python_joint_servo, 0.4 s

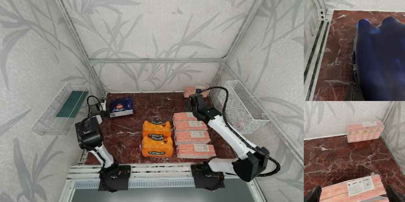R joints 25 75 71 -37 34 20, 370 -240 284, 80 -24 -55, -24 -97 8, 91. L joints 24 106 57 8 19 14, 458 450 86, 79 0 -61, 2 -100 3, 0. Camera -116 57 901, 64 0 -77, -1 -100 -1
right.servo_j([0.431, 1.313, 1.243, -0.647, 0.587, 0.357])
right.gripper.move(0.091)
left.servo_j([0.417, 1.851, 1.001, 0.146, 0.330, 0.242])
left.gripper.move(0.000)

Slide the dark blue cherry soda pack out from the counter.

left.servo_j([0.332, 1.805, 0.893, 0.129, 0.341, 0.195])
